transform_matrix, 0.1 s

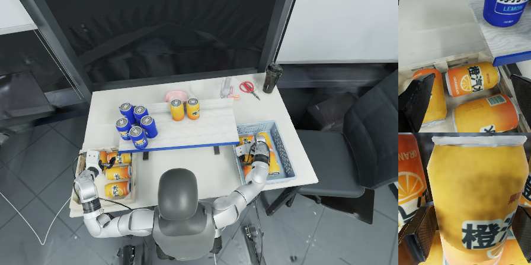R 320 -341 50, 11 -1 -99, 99 3 11, 66. L 318 347 171, 86 -17 -48, -22 -97 -4, 77. Camera -177 -47 1070, 55 -3 -84, -9 -100 -2
right matrix: -0.033 0.994 0.106 0.320 0.999 0.034 -0.009 -0.341 -0.013 0.105 -0.994 0.050; gripper: 0.066
left matrix: 0.463 -0.219 0.859 0.318 -0.140 -0.975 -0.173 0.347 0.875 -0.040 -0.482 0.171; gripper: 0.077

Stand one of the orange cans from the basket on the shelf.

right matrix: -0.033 0.989 0.143 0.321 0.999 0.032 0.011 -0.344 0.007 0.143 -0.990 0.095; gripper: 0.040
left matrix: 0.695 -0.052 0.717 0.295 -0.036 -0.999 -0.038 0.410 0.718 0.001 -0.696 0.129; gripper: 0.078
